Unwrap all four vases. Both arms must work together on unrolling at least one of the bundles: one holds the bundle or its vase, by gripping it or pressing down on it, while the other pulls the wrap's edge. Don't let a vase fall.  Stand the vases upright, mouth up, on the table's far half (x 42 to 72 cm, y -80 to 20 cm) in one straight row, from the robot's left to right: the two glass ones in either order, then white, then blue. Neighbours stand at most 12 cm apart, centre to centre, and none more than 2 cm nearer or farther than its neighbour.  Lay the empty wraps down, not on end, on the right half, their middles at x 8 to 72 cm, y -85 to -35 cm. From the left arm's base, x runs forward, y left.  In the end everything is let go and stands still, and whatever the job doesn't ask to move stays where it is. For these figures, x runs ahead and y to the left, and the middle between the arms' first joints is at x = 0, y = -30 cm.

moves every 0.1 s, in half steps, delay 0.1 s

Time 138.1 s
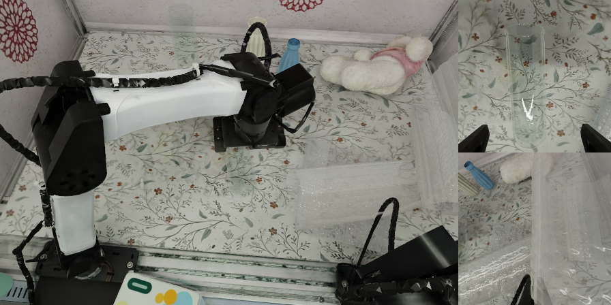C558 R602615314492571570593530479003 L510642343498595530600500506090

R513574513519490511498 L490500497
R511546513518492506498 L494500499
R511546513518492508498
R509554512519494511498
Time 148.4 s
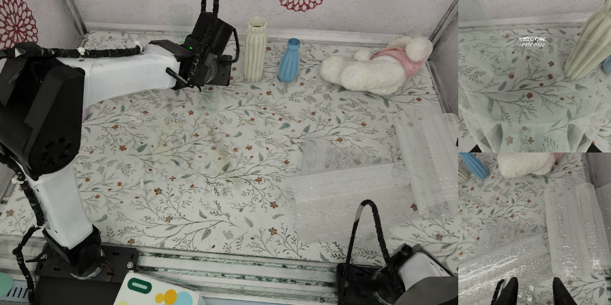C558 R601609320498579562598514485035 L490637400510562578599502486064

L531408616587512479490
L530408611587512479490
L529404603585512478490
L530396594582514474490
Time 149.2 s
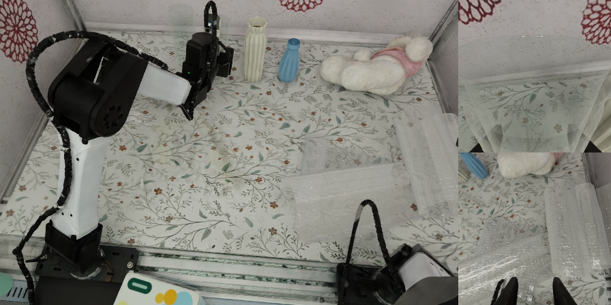C558 R601609320498579562598514485035 L493644425518526595598505480064

L519438530532506484490
L516450521526506487490
L513458517523506488490
L512460514522504490490
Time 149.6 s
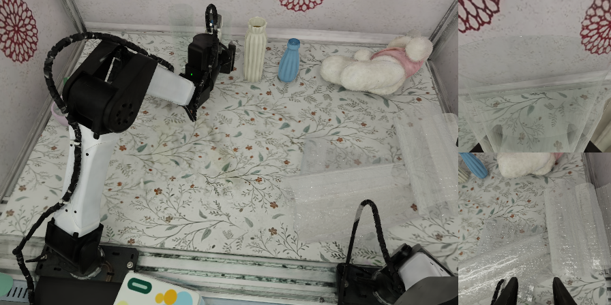C558 R601609320498579562598514485035 L495644429519519596598503480064

L512468512519504491490
L510474506517504491490
L509478505516504493490
L509484505513504494490
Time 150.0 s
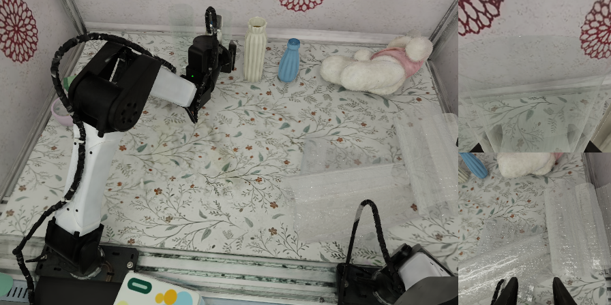C558 R601609320498579562598514485035 L495644431520515597598502480064

L508490502512504495490
L508496502509504496490
L507494500509504496490
L507494500506504497490
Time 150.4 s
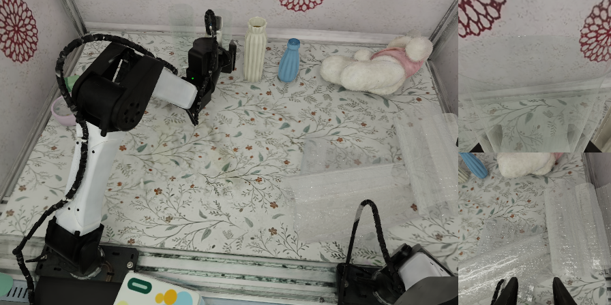C558 R601609320498579562598514485035 L495644431520512597598501480064

L505494499505504499490
L505494499505504499490
L505494499505504499490
L505494499505504499490
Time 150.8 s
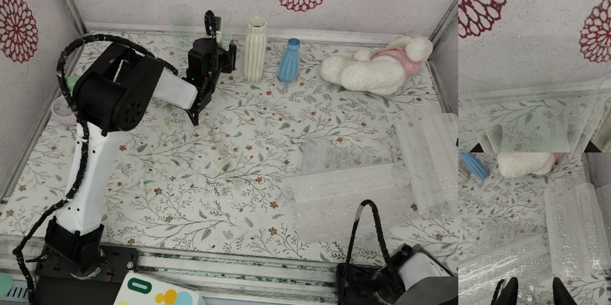C558 R601609320498579562598514485035 L495644431520512597598501480064

L505494499505504499490
L505494499
L505494499
L504494498
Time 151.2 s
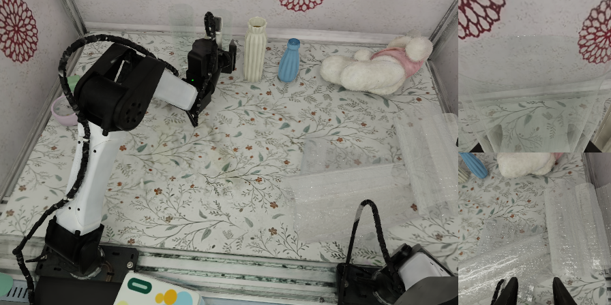C558 R601609320498579562598514485035 L496645431521510597598501479064

L503494499
L503494499
L501494498
L501494498
L501496498
L501494498
L501494498
L501496498
L500496500
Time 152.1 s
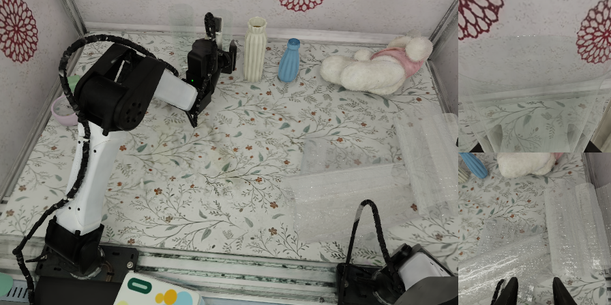C558 R601609320498579562598514485035 L496645431522510597598501478064

L500496500
L500496500
L500496500
L499496502
L499496502
L500496500
L500496500500500500519
L500496500500500500519
L499496502500500500518
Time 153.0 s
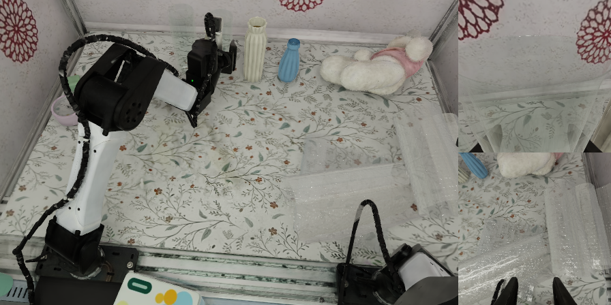C558 R601609320498579562598514485035 L496644431522509597598501478073

hold
hold
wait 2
L495486474
L488472449
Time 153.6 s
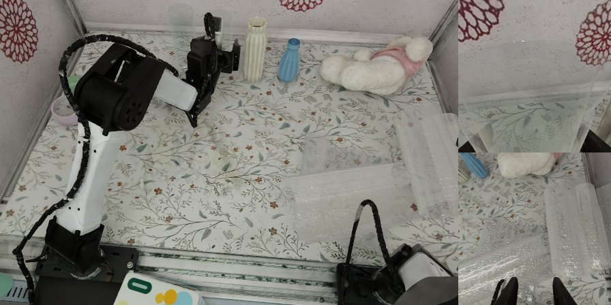C558 R601609320498579562598514485035 L496644431522509597598501478082

L486468450
L489440445
L493430438506500494500
L491446444
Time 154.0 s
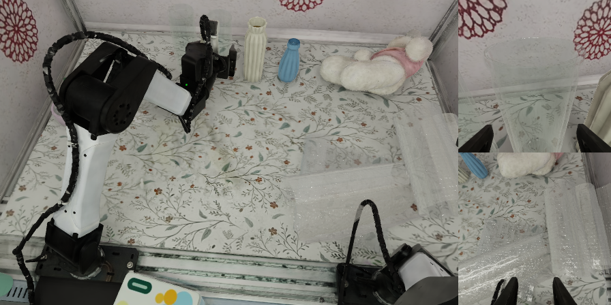C558 R601609320498579562598514485035 L493642423523512597597502477082

L491446441502496497500
L488450435498496496500
L486464438496496500500
L490464431491496499500
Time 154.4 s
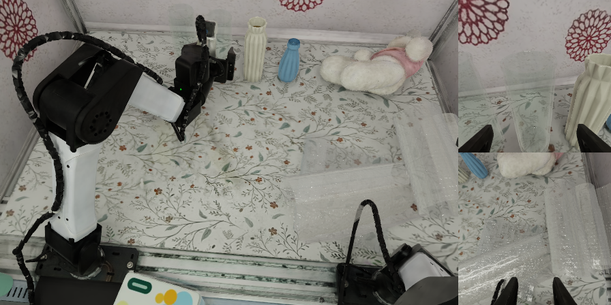C558 R601609320498579562598514485035 L493635413524512596597502476082

L489474433488494500500
L489488428483494501500
L490494450486494501500
L487500460487494502500
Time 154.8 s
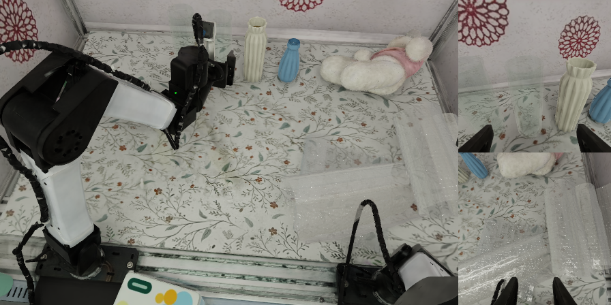C558 R601609320498579562598514485035 L493629403524516596597501475082

L485506463486494504500
L487508460486494504500
L489500463489494503500
L490498471492494502500
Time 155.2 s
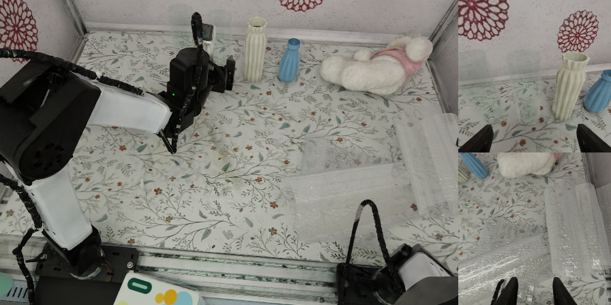C558 R601609320498579562598514485035 L492629398524521595597501475082

L487502474492494502500
L487504474492494502500
L487502474492494502500
L490500473492496502500
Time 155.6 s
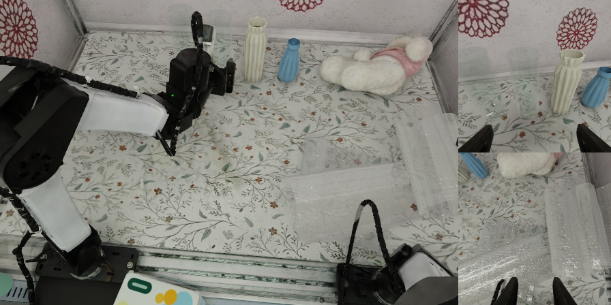C558 R601609320498579562598514485035 L492628394523524594597501476082

L489500479495496501500
L490502485495496501500
L490506489497494501500
L491504492
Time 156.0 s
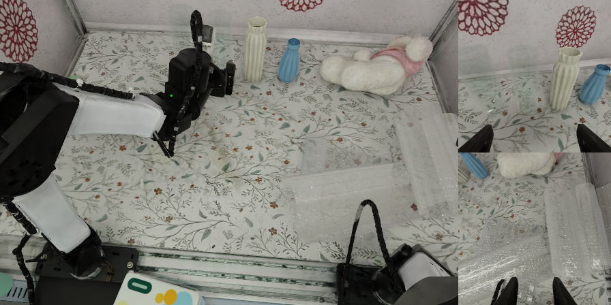C558 R601609320498579562598514485035 L492628392523526594597501476082

L491502492
L491500495
L492500493
L495496497
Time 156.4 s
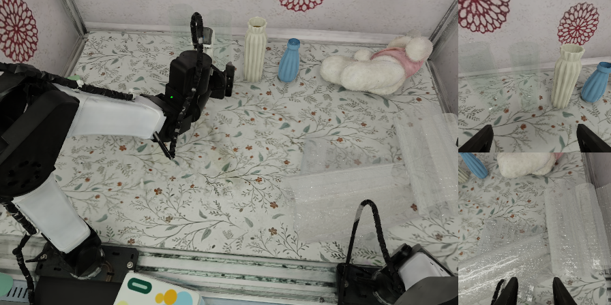C558 R601609320498579562598514485035 L491628392522526594597501477082

L497498498
hold
hold
hold
